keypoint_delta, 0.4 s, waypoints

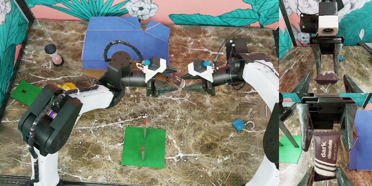R 137 714 362, -90 43 2, 2 -1 100, 35. L 95 691 364, 100 7 -1, -1 4 -100, 60. Camera 873, -2 91 42, 100 2 0

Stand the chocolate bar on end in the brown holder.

R499500498499496512497497481 L503500500498501490501505499
